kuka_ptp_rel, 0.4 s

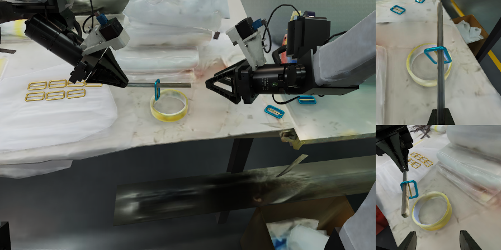R joints 1 104 48 14 -58 -21, 387 -80 97, 37 86 -36, 83 -48 -28, 45. L joints 2 131 102 -77 51 110, 393 117 83, -14 -79 -60, -99 17 1, 7. Camera -74 -12 484, 66 -2 -75, 0 -100 3

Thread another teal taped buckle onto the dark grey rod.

R: PTP_REL {A1 1.10, A2 -2.21, A3 7.52, A4 -17.17, A5 17.83, A6 14.14}
R: GRIP(46.3)
L: PTP_REL {A1 0.04, A2 0.16, A3 0.45, A4 -0.39, A5 -0.06, A6 0.27}
L: GRIP(0.0)
